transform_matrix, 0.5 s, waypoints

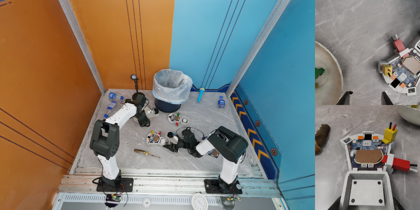R 252 14 18, 25 86 -44, 96 -29 -1, 54. L 352 141 97, 10 -33 -94, -92 -40 4, 38. Camera -119 75 865, 64 0 -77, 1 -100 1
right matrix: 0.136 0.958 0.254 0.252 0.421 -0.288 0.860 0.014 0.897 -0.010 -0.442 0.018; gripper: 0.054
left matrix: 0.385 -0.917 0.103 0.352 -0.855 -0.396 -0.335 0.141 0.348 0.040 -0.937 0.097; gripper: 0.038

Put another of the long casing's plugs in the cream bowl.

right matrix: 0.186 0.954 0.237 0.245 0.463 -0.298 0.835 0.006 0.866 -0.046 -0.497 0.002; gripper: 0.013
left matrix: 0.405 -0.904 0.133 0.331 -0.845 -0.426 -0.323 0.125 0.349 0.018 -0.937 0.091; gripper: 0.043
